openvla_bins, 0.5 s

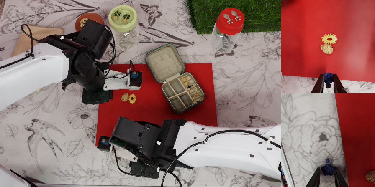R -2 165 692, -24 33 91, 19 -91 38, 26. L -87 1 733, 26 32 91, 2 94 -34, 17. Camera 720, -6 -39 -92

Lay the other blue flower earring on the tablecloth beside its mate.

148 119 104 131 124 138 69 128 129 128 127 128 128 40
